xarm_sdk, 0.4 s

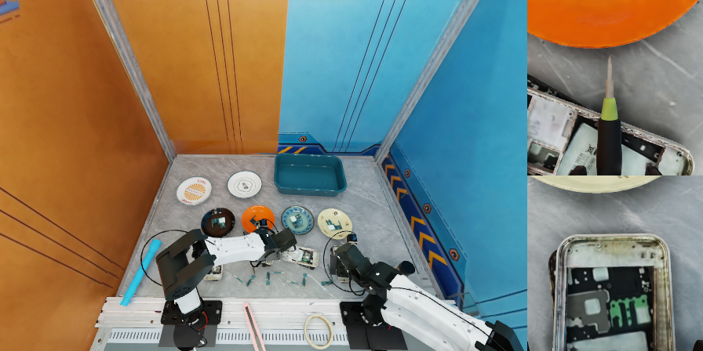R 167 -250 26, 54 -4 -84, -7 -100 1, 92. L 203 60 30, 36 5 -93, 10 -100 -1, 35. Camera -125 64 874, 65 0 -76, 1 -100 0
right.set_servo_cartesian([166.9, -249.5, 25.9, 179.5, -32.6, -3.8])
right.set_gripper_position(850)
left.set_servo_cartesian([203.0, 60.3, 30.1, -179.3, -21.5, 5.2])
left.set_gripper_position(322)

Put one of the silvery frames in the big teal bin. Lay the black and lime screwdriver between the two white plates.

right.set_servo_cartesian([168.4, -248.4, 20.9, 179.9, -33.4, -3.6])
left.set_servo_cartesian([204.3, 64.1, 23.6, -179.3, -21.6, 4.7])
left.set_gripper_position(316)
